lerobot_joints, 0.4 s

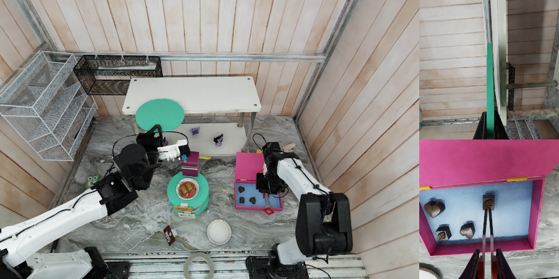R joints 2 87 57 -56 1 11, 263 -299 80, 6 -1 -100, -16 -99 0, 19. L joints -48 71 57 13 -41 92, 341 89 371, 99 -12 -2, -2 6 -100, 6. Camera -118 -57 882, 63 -2 -78, -2 -100 1
{"right_j1.pos": 1.6, "right_j2.pos": 86.5, "right_j3.pos": 56.6, "right_j4.pos": -55.5, "right_j5.pos": 1.2, "right_j6.pos": 11.1, "right_grip.pos": 21, "left_j1.pos": -48.1, "left_j2.pos": 71.1, "left_j3.pos": 56.6, "left_j4.pos": 12.9, "left_j5.pos": -41.3, "left_j6.pos": 92.1, "left_grip.pos": 6}

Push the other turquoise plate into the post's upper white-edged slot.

{"right_j1.pos": 1.6, "right_j2.pos": 86.5, "right_j3.pos": 56.6, "right_j4.pos": -55.5, "right_j5.pos": 1.2, "right_j6.pos": 11.1, "right_grip.pos": 14, "left_j1.pos": -61.3, "left_j2.pos": 61.4, "left_j3.pos": 50.0, "left_j4.pos": 14.0, "left_j5.pos": -58.4, "left_j6.pos": 93.9, "left_grip.pos": 0}
